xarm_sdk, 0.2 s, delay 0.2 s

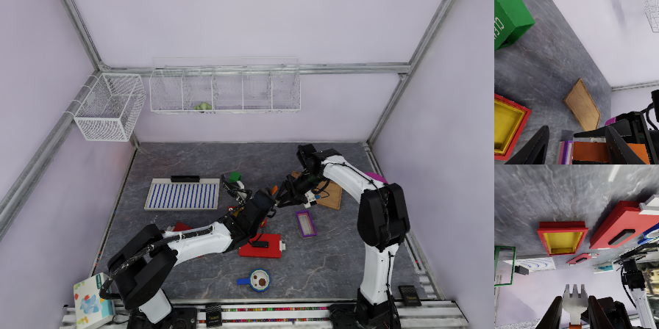R 341 -69 128, -18 67 -72, -98 -13 12, 25. L 343 -6 164, 85 -31 -42, 19 -57 80, 57. Camera -118 63 894, 64 -2 -77, -2 -100 1
right.set_servo_cartesian([341.2, -68.7, 128.3, 170.7, 43.1, -88.8])
right.set_gripper_position(222)
left.set_servo_cartesian([343.0, -6.3, 163.6, 117.7, -25.4, 57.7])
left.set_gripper_position(506)

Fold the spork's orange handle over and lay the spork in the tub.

right.set_servo_cartesian([340.6, -69.4, 127.8, 170.5, 42.9, -88.9])
right.set_gripper_position(0)
left.set_servo_cartesian([338.3, -30.7, 149.4, 117.6, -25.4, 57.2])
left.set_gripper_position(496)
